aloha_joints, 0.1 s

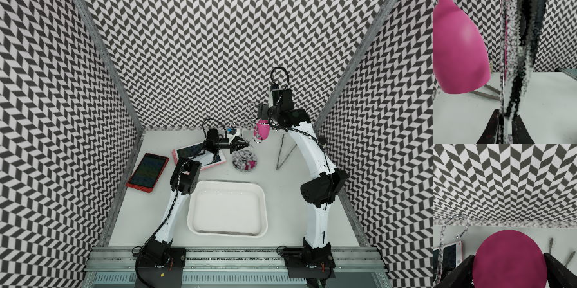R joints 17 121 136 -48 11 9, 561 -164 333, 83 7 -55, 6 -100 -3, 74. L joints -24 153 114 49 71 -10, 492 -84 163, -8 -99 6, -100 8 2, 13. Camera -108 69 910, 63 1 -78, 0 -100 -1
[-0.416, 2.663, 1.988, 0.861, 1.234, -0.178, 0.14, 0.296, 2.119, 2.376, -0.840, 0.184, 0.156, 0.80]

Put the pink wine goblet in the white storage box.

[-0.416, 2.663, 1.988, 0.861, 1.234, -0.178, 0.00, 0.297, 2.126, 2.396, -0.856, 0.185, 0.155, 0.68]
